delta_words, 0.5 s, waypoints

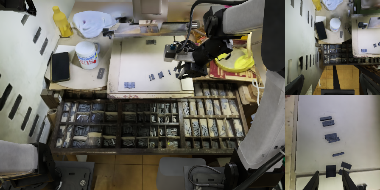R 120 530 446, -50 86 13, 1 -15 99, 36. L -278 239 371, 2 88 47, 100 0 -4, 92. Camera 556, -1 83 55, 100 2 0

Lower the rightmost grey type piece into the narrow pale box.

R left 4 up 34 away 7 tipaway 5 cw 11 tipleft 3 close 10 L right 0
